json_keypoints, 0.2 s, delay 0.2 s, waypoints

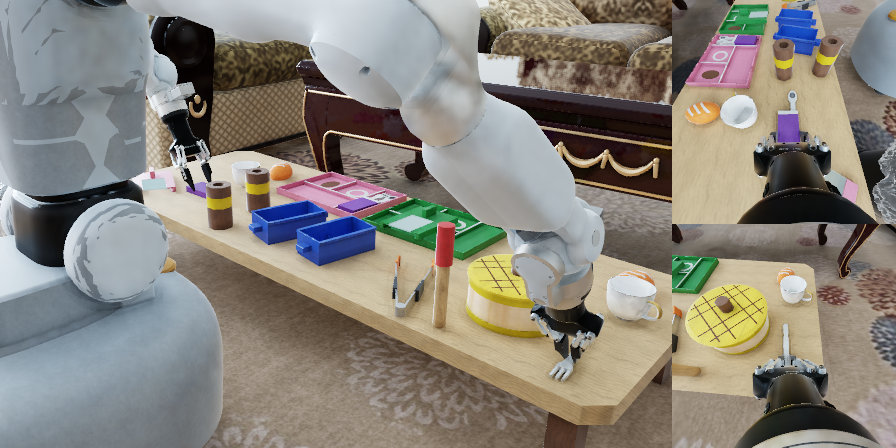R 410 -603 201, 50 2 -87, 4 -100 0, 12. L 527 407 209, -1 -49 -87, -100 0 1, 52. Camera -434 -880 733, 70 61 -37, 66 -75 1
{"right": {"points": [349.9, -606.0, 304.7, 409.3, -587.2, 200.8, 410.7, -619.2, 200.8]}, "left": {"points": [527.4, 466.6, 313.5, 490.7, 407.3, 209.5, 562.4, 407.1, 209.0]}}

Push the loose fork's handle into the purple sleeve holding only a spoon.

{"right": {"points": [352.6, -608.0, 332.9, 411.5, -594.6, 228.7, 412.5, -614.6, 228.6]}, "left": {"points": [525.4, 463.8, 338.5, 510.6, 404.6, 234.0, 541.5, 404.8, 234.1]}}
